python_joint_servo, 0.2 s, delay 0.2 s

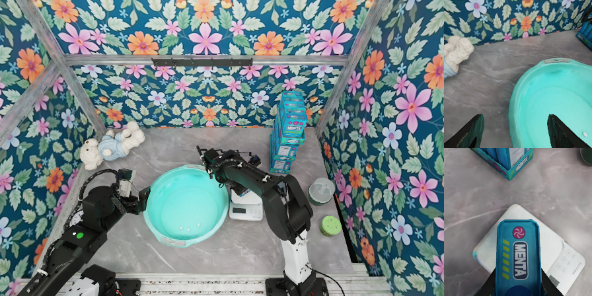R joints 37 114 90 -66 35 93, 357 -156 107, 33 -46 -82, -82 -57 -1, 33. L joints -19 42 30 -13 -1 0, 280 214 211, 86 -27 -42, -30 -95 -1, 69. Camera -112 -61 905, 63 -1 -78, -1 -100 0
right.servo_j([0.653, 1.985, 1.569, -1.155, 0.605, 1.630])
right.gripper.move(0.033)
left.servo_j([-0.326, 0.725, 0.526, -0.234, -0.025, -0.008])
left.gripper.move(0.069)

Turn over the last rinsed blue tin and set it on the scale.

right.servo_j([0.653, 1.985, 1.569, -1.159, 0.605, 1.630])
right.gripper.move(0.026)
left.servo_j([-0.325, 0.725, 0.526, -0.234, -0.025, -0.008])
left.gripper.move(0.070)
